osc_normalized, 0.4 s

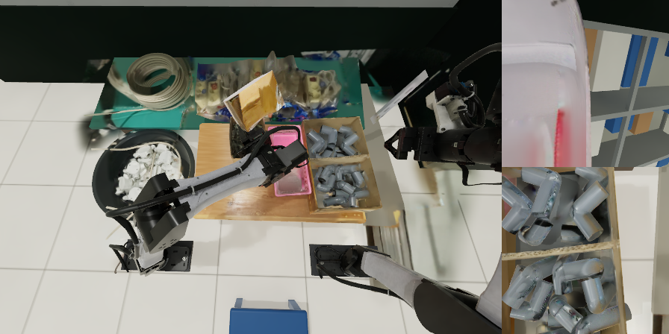R 275 -356 315, 47 1 -88, -1 -100 -1, 92. L 378 42 211, 84 52 -14, -54 83 -17, 3. Camera 59 -1 724, 35 2 -94, 3 -100 -1

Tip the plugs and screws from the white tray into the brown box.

[0.000, 0.000, 0.000, 0.000, 0.000, 0.000, -1.00, 0.003, 0.008, 0.003, -0.018, 0.012, -0.002, 0.96]
